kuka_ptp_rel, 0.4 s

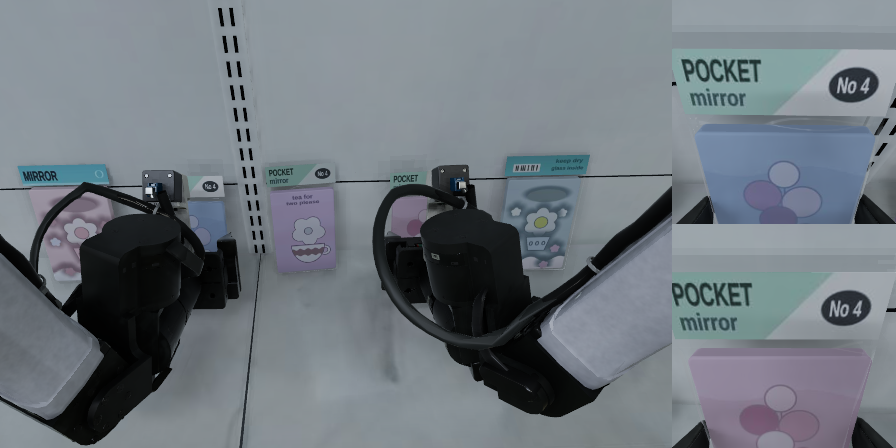R joints 41 116 42 52 37 13, 412 -85 68, 95 4 -30, 4 -100 0, 75. L joints -26 110 29 60 -23 -9, 411 186 68, 95 -2 -31, -2 -100 1, 75. Camera 0 36 470, 74 -3 -67, -4 -100 0

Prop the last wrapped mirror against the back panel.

R: PTP_REL {A1 -0.17, A2 -0.24, A3 0.04, A4 -0.37, A5 -0.27, A6 -0.09}
R: GRIP(61.7)
L: PTP_REL {A1 0.21, A2 0.12, A3 -0.01, A4 0.31, A5 0.49, A6 0.07}
L: GRIP(61.2)
